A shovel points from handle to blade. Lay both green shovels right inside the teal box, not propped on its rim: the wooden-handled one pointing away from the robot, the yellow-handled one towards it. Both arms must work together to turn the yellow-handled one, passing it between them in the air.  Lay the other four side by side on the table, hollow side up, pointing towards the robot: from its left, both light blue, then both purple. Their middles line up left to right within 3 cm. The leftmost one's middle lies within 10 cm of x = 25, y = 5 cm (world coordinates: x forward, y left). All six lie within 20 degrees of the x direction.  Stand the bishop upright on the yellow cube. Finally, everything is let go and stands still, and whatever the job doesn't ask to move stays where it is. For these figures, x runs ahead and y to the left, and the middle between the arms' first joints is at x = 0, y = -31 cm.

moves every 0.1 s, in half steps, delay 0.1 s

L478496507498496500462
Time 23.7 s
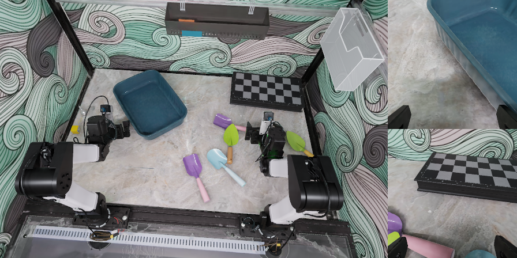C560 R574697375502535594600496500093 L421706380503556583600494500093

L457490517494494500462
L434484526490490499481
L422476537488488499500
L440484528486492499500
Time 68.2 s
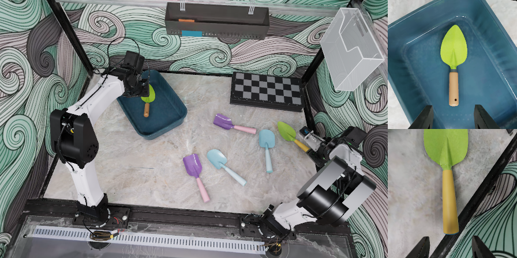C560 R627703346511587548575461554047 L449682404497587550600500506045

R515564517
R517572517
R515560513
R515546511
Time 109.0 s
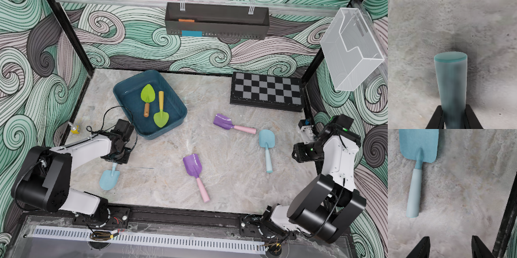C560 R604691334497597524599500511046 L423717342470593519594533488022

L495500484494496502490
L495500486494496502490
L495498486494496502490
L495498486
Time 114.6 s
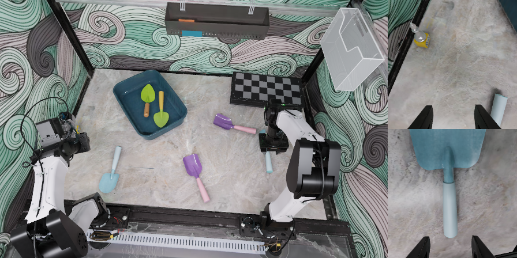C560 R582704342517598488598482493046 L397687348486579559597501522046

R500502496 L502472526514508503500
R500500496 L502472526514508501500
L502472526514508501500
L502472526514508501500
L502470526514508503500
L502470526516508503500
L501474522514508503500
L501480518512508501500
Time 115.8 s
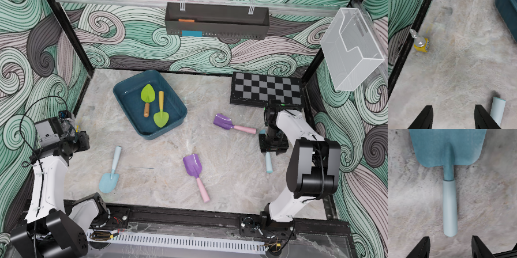C560 R582704341517598487598482493046 L397686350487578561598500521046

L501482516508506501500
L501482514508506503500
L501482514508506503500
L501482514508506503500
L501482514508506503500
L501482514508506501500
L501482514508504501500
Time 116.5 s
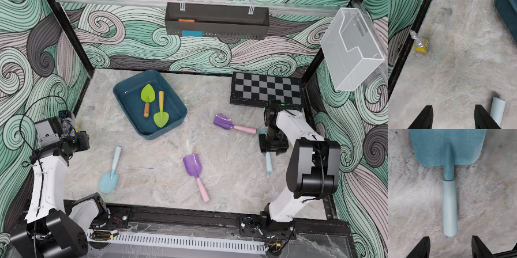C560 R582704341517598487598482493046 L397685350487577562598500520046

L501486512508504501500
L501492508
L502494506
L502494504
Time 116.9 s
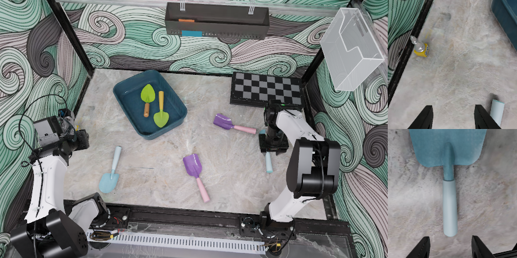C560 R582704341517598487598482493046 L397684351487576564598500519046

L502496504
L502496504
R504522500 L502496504
R506544496 L502496504
R510564495 L502496504
R514572495 L502496502
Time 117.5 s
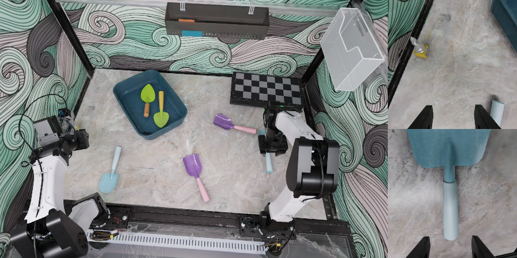C560 R582708340517597485598482494046 L397684351487576564598500519046

R516560505
R517546509508502501500
R515532511508502499500
R512524507506502500500
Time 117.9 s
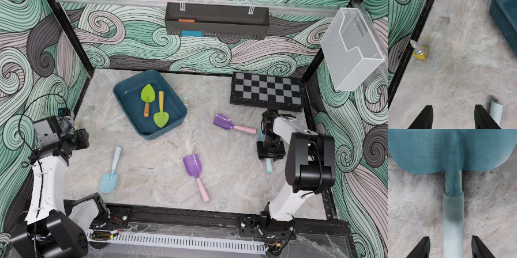C560 R583716339517597485598482494046 L398683352488575565598500518046

R510520503
R510516499
R510512497502502500460
R510510497502502500460 L500504498
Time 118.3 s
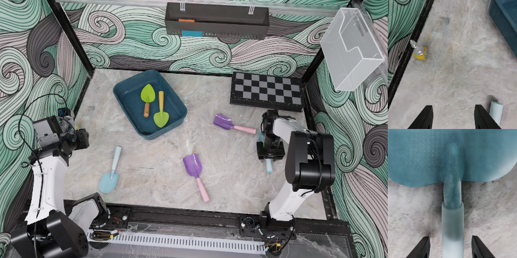C560 R584718340517598486598482494025 L398683352488575565598500518046

R510508497502502500475 L500504498
R508508496500502502480 L500504498
R508508496500502502480 L500504498
R508508496500502502480 L500504498
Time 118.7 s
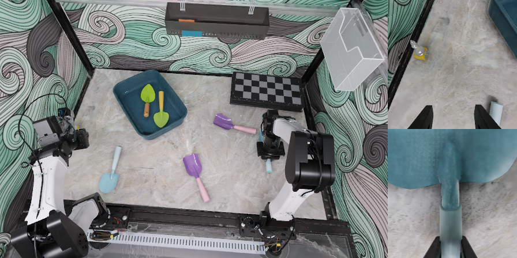C560 R584718340517598487598482494021 L398683352488575565598500518046

R508480496 L500504498
R508452496 L500504498
R506426496 L500504498
R502402504 L500504498
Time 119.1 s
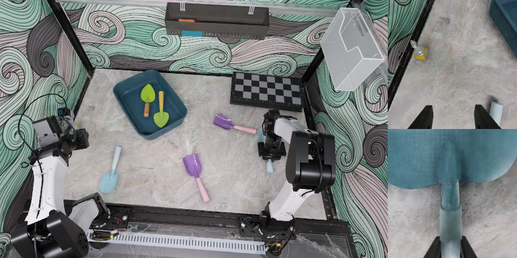C560 R585715339517597484598482494021 L397683352488575565598500518046

R500420504506500500490 L500504498
R500448496 L502504500
R499476488 L502504500
R501482490 L502504500
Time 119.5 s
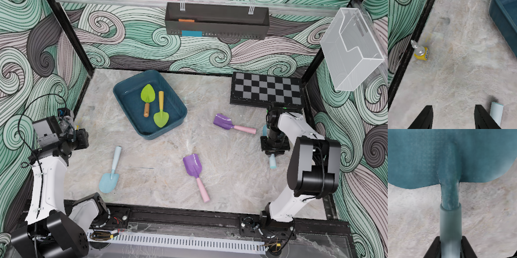C560 R585707340517598486598482494021 L397683352488575565598500518046

R502484496 L502504500
R502484500 L502504500
R500484500 L502504500
R500484500 L502504500
R502484502 L502504500
R502484502 L500504498
R502484502
R502484502
R500484502
R500484502
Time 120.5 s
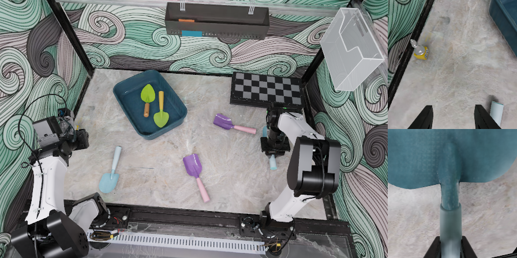C560 R585707340517597485598482494021 L397684351488575565598500518046

R500486504
R502490504
R500490504
R502490504
R500490504
R500490504
R500490504
R502490504
R500490504
R500492504
